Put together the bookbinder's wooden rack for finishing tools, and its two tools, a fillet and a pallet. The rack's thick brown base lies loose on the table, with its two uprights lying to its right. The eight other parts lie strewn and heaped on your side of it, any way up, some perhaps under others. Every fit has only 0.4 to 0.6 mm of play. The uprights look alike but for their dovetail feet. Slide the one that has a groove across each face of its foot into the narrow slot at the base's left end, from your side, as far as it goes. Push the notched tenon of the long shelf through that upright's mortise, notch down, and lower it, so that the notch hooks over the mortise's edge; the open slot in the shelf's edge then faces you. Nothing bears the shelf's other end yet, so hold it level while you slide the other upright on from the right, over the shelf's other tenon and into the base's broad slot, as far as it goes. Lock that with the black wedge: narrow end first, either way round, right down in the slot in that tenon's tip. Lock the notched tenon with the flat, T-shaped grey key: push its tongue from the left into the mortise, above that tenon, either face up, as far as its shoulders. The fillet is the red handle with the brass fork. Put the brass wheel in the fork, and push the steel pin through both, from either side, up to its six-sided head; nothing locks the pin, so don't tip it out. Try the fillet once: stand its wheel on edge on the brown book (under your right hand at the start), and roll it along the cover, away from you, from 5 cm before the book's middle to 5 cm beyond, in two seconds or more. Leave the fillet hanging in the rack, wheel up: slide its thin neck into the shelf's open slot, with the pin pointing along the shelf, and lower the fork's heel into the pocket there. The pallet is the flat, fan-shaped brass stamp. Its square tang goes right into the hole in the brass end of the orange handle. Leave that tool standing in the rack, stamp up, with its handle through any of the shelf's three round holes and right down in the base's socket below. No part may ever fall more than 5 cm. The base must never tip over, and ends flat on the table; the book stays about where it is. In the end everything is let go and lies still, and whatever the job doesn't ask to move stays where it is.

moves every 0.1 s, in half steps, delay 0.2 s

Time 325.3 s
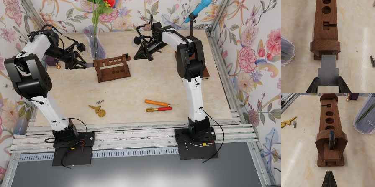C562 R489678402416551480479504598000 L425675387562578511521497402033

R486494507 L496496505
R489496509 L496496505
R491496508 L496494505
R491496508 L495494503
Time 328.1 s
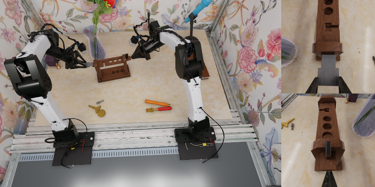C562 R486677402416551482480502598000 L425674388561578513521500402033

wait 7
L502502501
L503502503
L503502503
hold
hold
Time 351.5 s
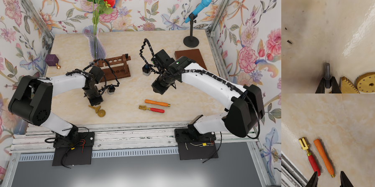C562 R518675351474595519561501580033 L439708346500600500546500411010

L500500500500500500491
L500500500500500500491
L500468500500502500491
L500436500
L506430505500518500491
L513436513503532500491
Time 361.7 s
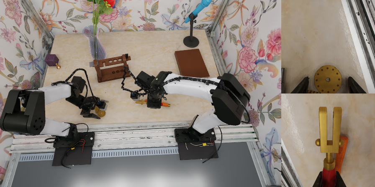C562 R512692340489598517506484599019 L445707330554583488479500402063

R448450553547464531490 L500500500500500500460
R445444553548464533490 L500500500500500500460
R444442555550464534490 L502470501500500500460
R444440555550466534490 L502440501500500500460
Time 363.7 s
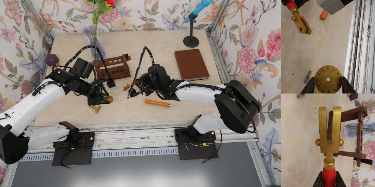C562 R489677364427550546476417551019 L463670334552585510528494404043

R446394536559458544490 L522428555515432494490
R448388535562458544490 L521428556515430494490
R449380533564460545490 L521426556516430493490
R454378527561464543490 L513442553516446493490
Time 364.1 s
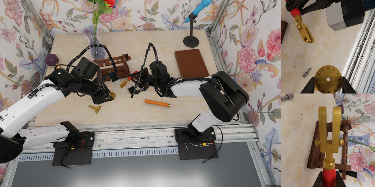C562 R483675369415534539480408534019 L467663336545586523552496415043

R465384517553472539490 L503458547515460494490
R475396511546476533490 L498468540514474496490
R480406509541480529490 L502468535515482494490
R483414512539482525490 L503468534515488494490
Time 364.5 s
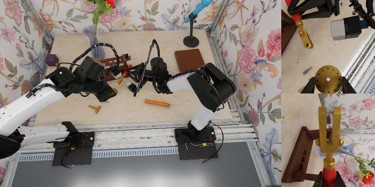C562 R478669372407518532488403519019 L467661338541586530564496423043

R487422513536486522490 L504466532515490494490
R491430508530488520490 L507468526514492493490
R496436505527492517490 L509478520511496493490
R499440504523494516490 L507488514507498495490
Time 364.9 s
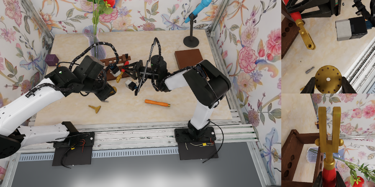C562 R476666374405512528491401512019 L467659341541585535567498426043

R502442504521496515490 L505494507
R501446506520498514490 L502498504
R501448506520498514490
R501452506517500511490
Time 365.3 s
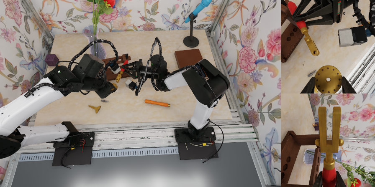C562 R476665374404509527493401509019 L468657342542583538568499426043

R500462503514500509490
R502476501509500505490
R501484498506500502490
R501488498
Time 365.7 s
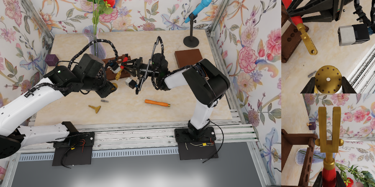C562 R476660374404504527497400503019 L468657343542582538568499427043

R501490498
R501492498
R500494500
hold
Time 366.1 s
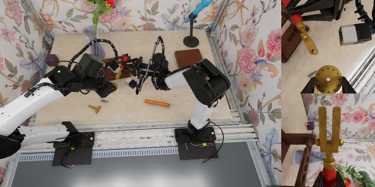C562 R476659374404503526498400501019 L468657343542582538568499427043

hold
R500506500
R502506501
R500506500
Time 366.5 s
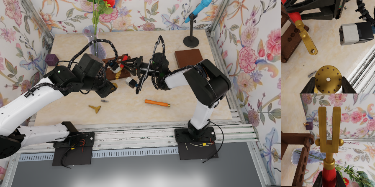C562 R476658374404502526498400501019 L468657343542582538568499427043

R500506500
R500504500
hold
hold
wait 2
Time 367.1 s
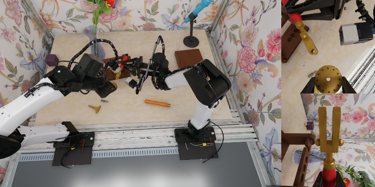C562 R476659374404503526497400502019 L468657343542582538568499427043

hold
L502500504500500500509
L504500511
L506498515
L509498518500502497500
L513492519502504494500
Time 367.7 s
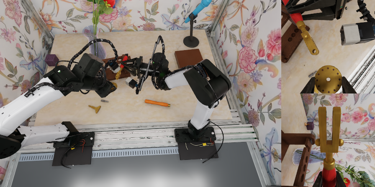C562 R476659374404503526497400502019 L468658344540583538568500427043

L517486520504504493500
L517484514504504493500
L516486508502504494500
L513484506504502493500
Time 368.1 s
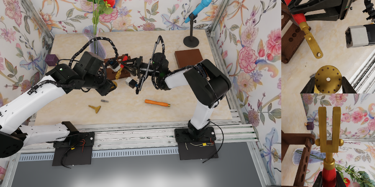C562 R476659374404503526497400502019 L468659346541583537568499427043

L513482506502502494500
L513484506502502494500
L512484505502502494500
L509488505
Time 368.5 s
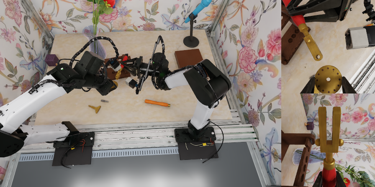C562 R476659374404503526497400502019 L469658346542583537568499426043

L506492502
L503494503
hold
hold
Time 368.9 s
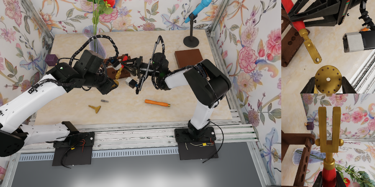C562 R476659374404503526497400502019 L470657346544582538567498426043

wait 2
L500504503
L502504507
L502504507
L502502504
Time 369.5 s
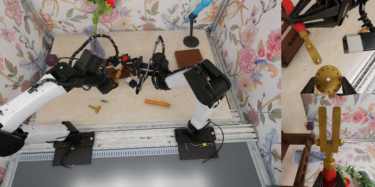C562 R476659374404503526497400502019 L470657347544581538567498426043

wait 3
L502498507
L503498513
L504498514
L504500508
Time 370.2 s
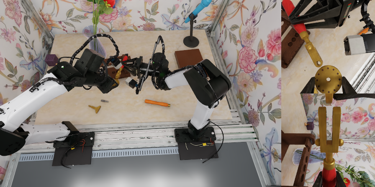C562 R476659374404503526497400502019 L470657348544582538567498426043

hold
hold
hold
L503500505
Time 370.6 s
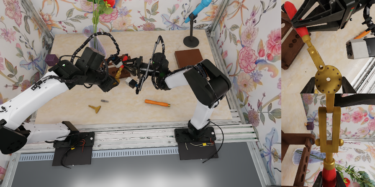C562 R476659374404503526497400502019 L471657350544582538567498426043

L505500512
L506500518
L507500519
L506500515
L505500512
L504500514
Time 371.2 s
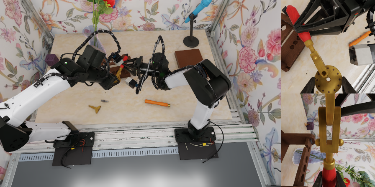C562 R476659374404503526497400502019 L471657352544582538567498426043

L504502514
L504502508
hold
hold
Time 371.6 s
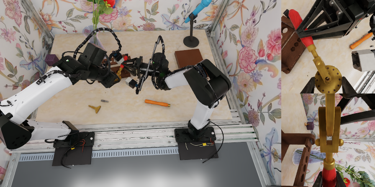C562 R476659374404503526497400502019 L472657354544581538567498426043

hold
L500500500
L502502501
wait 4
L499502502
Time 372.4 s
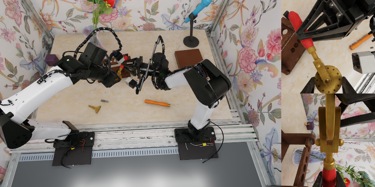C562 R476659374404503526497400502019 L472657355544581538567498426043

hold
hold
hold
hold
hold
L497500500
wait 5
L498500499500500500514
L498500499500500500510
L498500499500500500505
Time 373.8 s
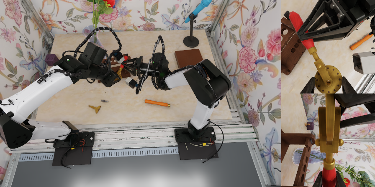C562 R476659374404503526497400502019 L472657355544581538567498426052

hold
hold
hold
hold
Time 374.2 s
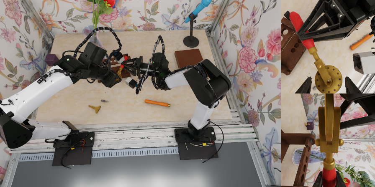C562 R476659374404503526497400502019 L472657355544581538567498426054

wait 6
L492472494
L485442487
L471434478494492498500
L459444468487484497500
L451486462474474497500
L453514463464464496500
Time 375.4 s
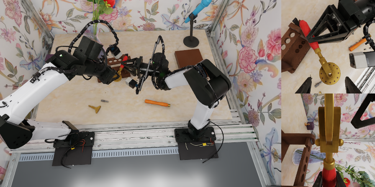C562 R476659374404503526497400502019 L468646354544580540570497429054

L458532470460458492500
L459534474460456492500
L462536476461454491476
L464542475459454489476
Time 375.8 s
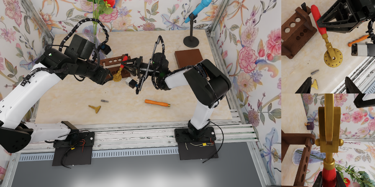C562 R476659374404503526497400502019 L463647351541584536580486442054

L464548475459452489488
L465548476458452491500
L467546477461452491500
L470544480461452491500
